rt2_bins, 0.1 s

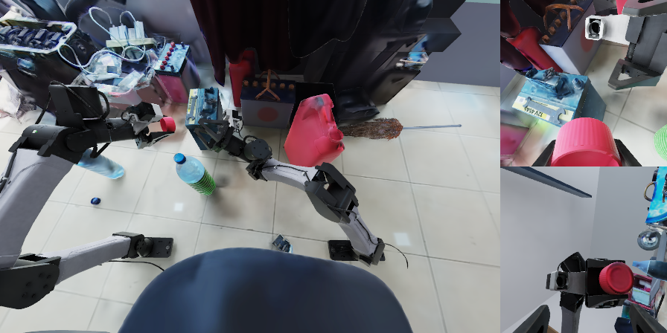R 353 154 305, 27 83 49, 18 46 -87, 74. L 355 258 307, 51 -67 -54, -86 -36 -36, 47. Camera 51 -4 725, 38 1 -92, 1 -100 -1

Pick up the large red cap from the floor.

0 128 128 128 128 128 128 52 128 123 129 124 126 127 140
